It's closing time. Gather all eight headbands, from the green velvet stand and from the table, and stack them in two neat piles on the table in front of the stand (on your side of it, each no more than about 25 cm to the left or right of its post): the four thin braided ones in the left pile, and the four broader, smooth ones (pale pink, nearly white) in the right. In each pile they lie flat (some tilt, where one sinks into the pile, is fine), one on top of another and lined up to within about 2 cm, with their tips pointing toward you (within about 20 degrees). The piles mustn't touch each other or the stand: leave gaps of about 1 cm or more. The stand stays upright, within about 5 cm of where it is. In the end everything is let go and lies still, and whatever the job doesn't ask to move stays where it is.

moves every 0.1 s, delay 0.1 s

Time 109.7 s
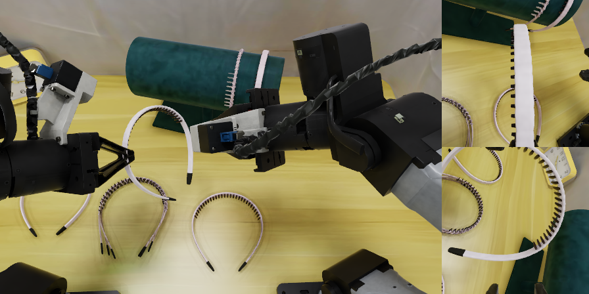C557 R497592317421554531489439579025 L471593306561562549579447468008

L501509498
L499507499
L499507498
L499508498
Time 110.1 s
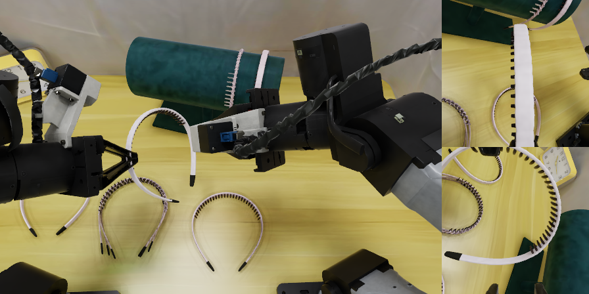C557 R497592317421554531489439579025 L471593306562561549578447468008

L499508497
L499507497
L500504498
L500502499
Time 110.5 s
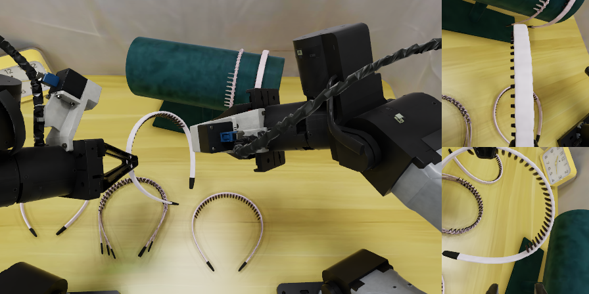C557 R497592317421554531489439579025 L471595306561562549579447469009

hold
hold
hold
R487496508500500501500
R475493516500500503500
